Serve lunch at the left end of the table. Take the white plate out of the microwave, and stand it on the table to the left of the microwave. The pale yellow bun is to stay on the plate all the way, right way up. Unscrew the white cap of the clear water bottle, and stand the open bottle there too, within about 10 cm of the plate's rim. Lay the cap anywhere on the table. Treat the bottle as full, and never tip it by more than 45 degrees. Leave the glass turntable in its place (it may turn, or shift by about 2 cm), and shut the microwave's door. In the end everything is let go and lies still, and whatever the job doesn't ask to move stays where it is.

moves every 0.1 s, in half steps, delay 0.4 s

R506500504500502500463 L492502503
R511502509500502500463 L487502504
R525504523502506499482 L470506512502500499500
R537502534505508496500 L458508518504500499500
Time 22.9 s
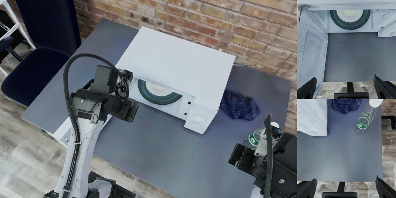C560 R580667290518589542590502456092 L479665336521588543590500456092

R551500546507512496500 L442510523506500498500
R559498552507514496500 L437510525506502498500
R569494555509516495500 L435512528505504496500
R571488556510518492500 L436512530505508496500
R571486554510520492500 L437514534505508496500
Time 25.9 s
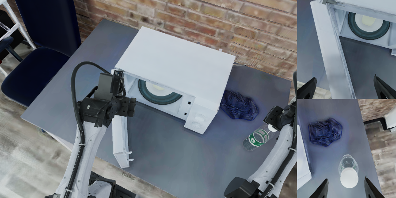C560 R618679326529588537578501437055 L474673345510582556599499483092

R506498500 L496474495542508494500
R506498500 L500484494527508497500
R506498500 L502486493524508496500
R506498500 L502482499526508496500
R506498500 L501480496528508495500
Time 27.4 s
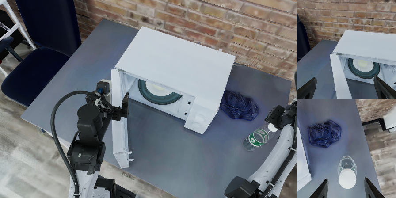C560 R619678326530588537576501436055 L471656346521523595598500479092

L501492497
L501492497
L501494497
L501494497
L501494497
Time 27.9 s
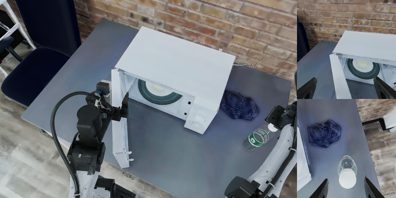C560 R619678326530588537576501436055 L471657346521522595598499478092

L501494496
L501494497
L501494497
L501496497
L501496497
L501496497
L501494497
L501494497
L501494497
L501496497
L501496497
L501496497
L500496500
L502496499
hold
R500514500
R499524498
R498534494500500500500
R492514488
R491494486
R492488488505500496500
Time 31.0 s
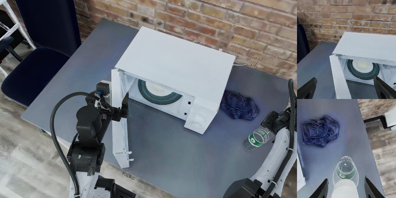C560 R621689326530589536576501435055 L471656346522521595597500478092

R492484494
R494484496
R495490497
hold
hold
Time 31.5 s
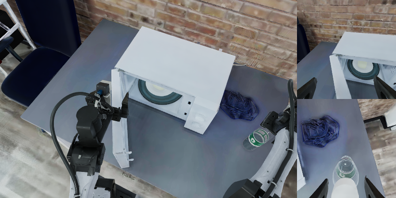C560 R620688325530588536576500435055 L471656346522521595597500478092

hold
hold
hold
hold
hold
hold
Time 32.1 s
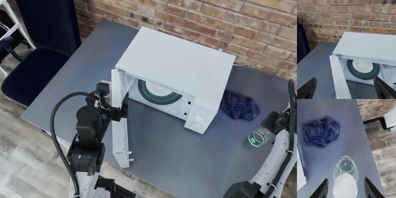C560 R620687325531588537576500435055 L471656346522521595597500478092

hold
hold
R501502502500500500460
R501502502500500500460
R500502500500500500466
R500502500500500500468
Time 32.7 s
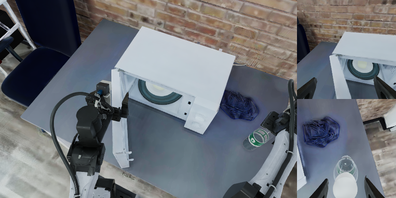C560 R620687325531588537576500435055 L471656346522521595597500478092

R500502500500500500468
R500502500500500500468
hold
hold
hold
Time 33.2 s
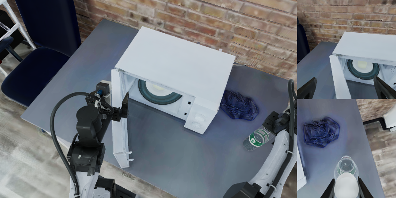C560 R620687325531587537576500435033 L471656346522521595597500478092

hold
R502496499500502500490
R502492499502502499490
R499486496506504498490 L505500496500502500500
R492478490508504497490 L513500494500506500500
R476476479508502497490 L530502484500512500500
R465474472508500497490 L547504476500518500500
R449480466504496501490 L565510468500526500500
R438488466503492501490 L570518464498528501500
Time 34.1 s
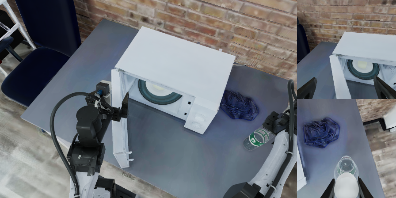C560 R619686324532587538576501435033 L471656346522521595597500477092

R432496466501490502490 L574526463496530501500
R426498468501486502490 L576526462496530501500
R423498471501484502490 L574526463496528501500
R425498470499484503490 L572526463496528501500
R425498472499484503490 L571522466496526501500
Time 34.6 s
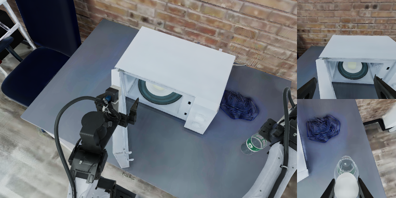C560 R612683316533585540576501435033 L483654340537517591593501462092

R425502470499484503490 L569520466498524501500
R423506466497484505490 L569520466497522499500
R423506465496484506490 L568526469496522501500
R423506465495482504490 L568528471494522502500
R422506467495482504490 L569530473494522502500
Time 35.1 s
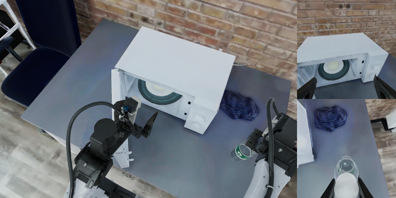C560 R598682308531585543581500441033 L500655330560516579580501440092

R423506466495484504490 L571532472494522502500
R425508466495484504490 L573532472494524502500
R435508469495488504490 L572532470492524503500
R444508470495490504490 L573534467492524503500
R460508480495494504490 L571536460494526502500
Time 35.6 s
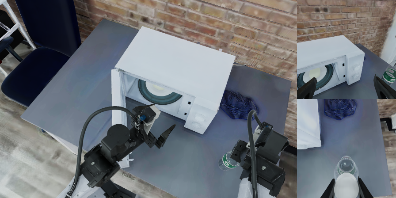C560 R582681299526586544586500449033 L515655321576513564565502424092

R470510487495496504490 L566538453494526502500
R484510495495498504490 L557542443493524504500
R491512497495500504490 L552544436495524504500
R496512499495502504490 L546544434494520502500
R496510499495502504490 L542546435494518502500
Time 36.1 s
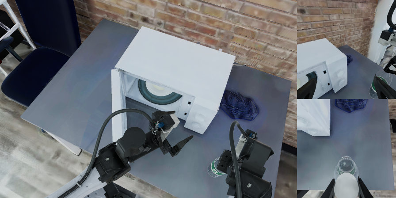C560 R571680293522586547590500457033 L530657314587511549549502413092

R496508499495502504490 L540550438495516504500
R496508501 L539550441495514504500
R496508501 L535556448494510506500
R496508501 L534562455494508506500
R496508501 L527578474494504506500
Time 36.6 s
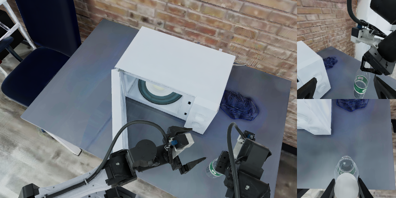C560 R570681293521586547591500458033 L540661298595509530530502405092

R496508501 L523586486494500508500
R498508501 L518602498495498510500
R501506502 L518606503495496510500
R501504502 L516610505494496513500
L515612506494496513500
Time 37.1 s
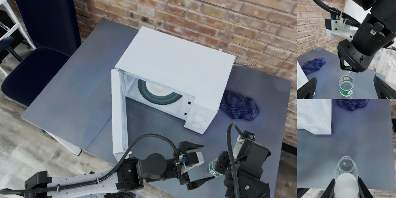C560 R569681292521586546591501458033 L548669288598508519519502402092

L513608506495496510500
L512610504494496513500
L516608505494496515500
L522598508494496513500
L530586509495496510500
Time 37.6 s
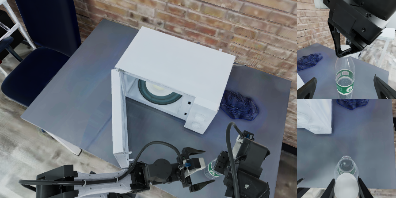C560 R569681292520587546590501457033 L553686288598509518518502402092

L535580509495496510500
L539566510494496508500
L544542511496496506500
L544520511
L532506508497496497500
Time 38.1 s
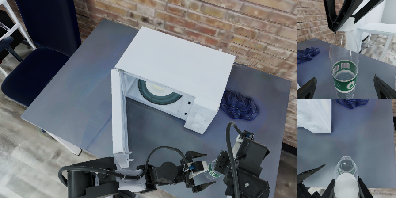C560 R569682293520587544590501457033 L558702289598512518518502402092

L526508508
L525510506
L526510508
L523510507
L523508507
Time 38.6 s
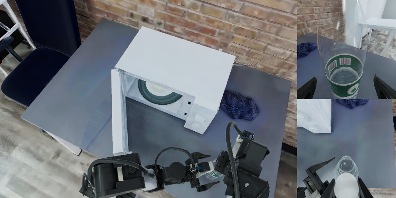C560 R569682292520587544590501457033 L565711290597516518518501402092

L523508507
L523508507
L516506505
L512504504
L509502503
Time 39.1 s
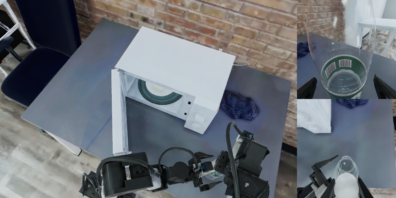C560 R569682292520587544590501457033 L568713291597516518518501402092

L509502503
L509502503
L509502503
L509502503
L509502503
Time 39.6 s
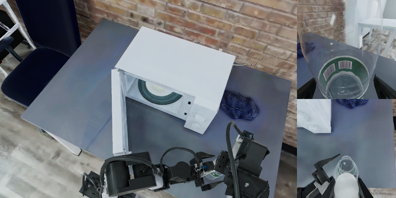C560 R569682292520587544590501457033 L569713291597515518518501402092

L509502503
L509502503
L507500502
L503500503
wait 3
L501500502500498500460
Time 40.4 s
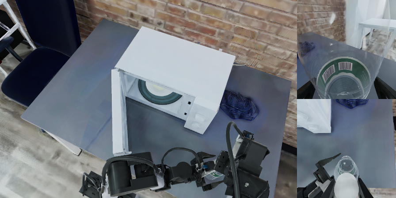C560 R569682292520587544590501457033 L570713292597515519519500402092

L501500502500498500460
L502500499500498500460
L502500499500500500460
L502500499500500500460
L500500500500500500460
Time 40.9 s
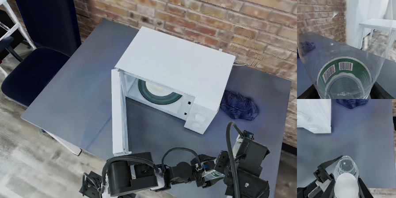C560 R569682293520587544590501457033 L570713292597515520520500402063

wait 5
R500500500500500500528
R500500500500500500528
R500500500500500500522
hold
hold
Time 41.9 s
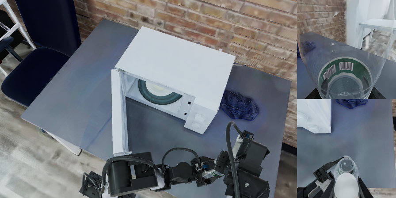C560 R569682292521587544590501457035 L570713292597515520520500402055

hold
R500500500492500503500
R500502500485500507500
R500504500475500513500
R501506497467500515500
R503506501463500516500
R503504501461500517500
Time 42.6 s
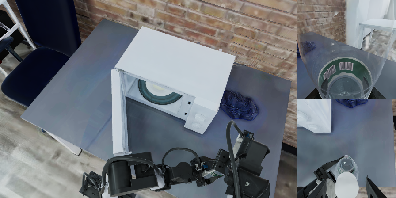C560 R569682292519588542590501457059 L570713292597515520520500402055

R503504503469502515500
R504504505476502510500
R503502501491546511500
R502502499500592513500
R501502497505630515500
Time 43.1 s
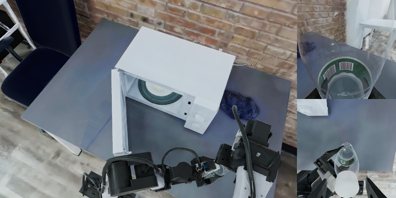C560 R568682291507598517590501457059 L570713292597515520520500402055

R501502496506648517500
R501502496506658519500
R501502496506662519500
R501502496506664519500
R500502494506664519500
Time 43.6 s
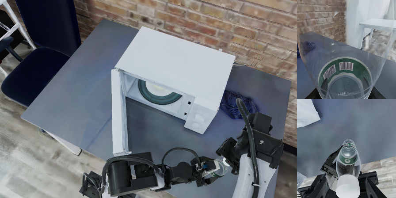C560 R569682293505599511565506424059 L570713292597515520520500402055

R500502494506666519500
R500502494506666519500
R500502494504620513500
R500502494501572508500
R498502494499536504500
